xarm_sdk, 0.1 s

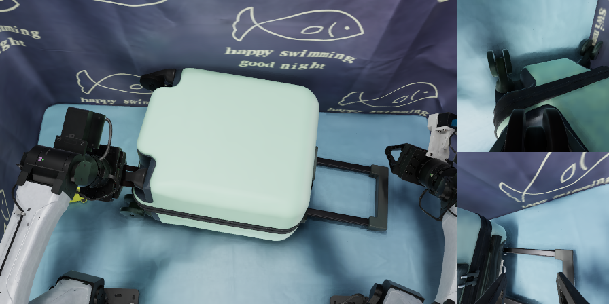R 307 -339 183, 67 30 -68, -7 -89 -45, 53. L 238 240 199, 30 -19 -93, 93 -13 33, 43. Camera -79 10 1061, 40 1 -92, 3 -100 0
right.set_servo_cartesian([307.1, -338.9, 182.9, -146.8, -35.1, -24.8])
right.set_gripper_position(476)
left.set_servo_cartesian([237.9, 240.2, 199.0, 160.5, 8.2, 79.2])
left.set_gripper_position(388)

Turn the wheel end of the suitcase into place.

right.set_servo_cartesian([307.0, -339.0, 182.7, -146.8, -35.1, -24.8])
right.set_gripper_position(464)
left.set_servo_cartesian([232.5, 237.7, 200.0, 160.4, 8.8, 83.8])
left.set_gripper_position(166)
